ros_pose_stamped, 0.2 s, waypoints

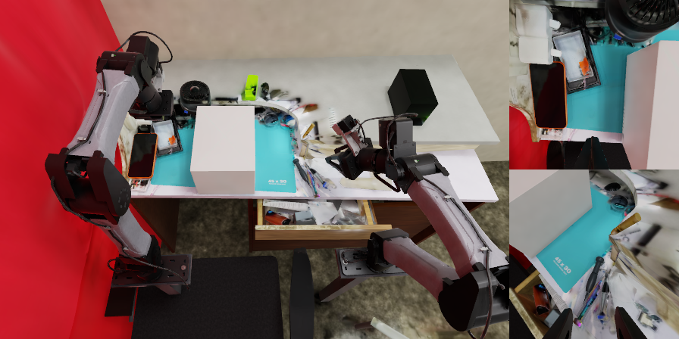R 244 -194 176, 54 54 -65, 66 -75 -7, 38. L 359 272 218, 30 -1 -95, -2 -100 0, 0. Camera -191 45 861, 50 -3 -86, -4 -100 1
right_pose: {position: {x: 0.2435, y: -0.1942, z: 0.1761}, orientation: {x: -0.854, y: -0.308, z: -0.381, w: 0.176}}
right_gripper: {position: 0.0379}
left_pose: {position: {x: 0.3595, y: 0.2717, z: 0.2184}, orientation: {x: 0.988, y: -0.011, z: 0.153, w: 0.002}}
left_gripper: {position: 0.0000}

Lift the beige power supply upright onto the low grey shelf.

right_pose: {position: {x: 0.2483, y: -0.1573, z: 0.1735}, orientation: {x: -0.794, y: -0.368, z: -0.436, w: 0.212}}
right_gripper: {position: 0.0371}
left_pose: {position: {x: 0.3794, y: 0.2574, z: 0.2143}, orientation: {x: 0.987, y: -0.006, z: 0.158, w: 0.003}}
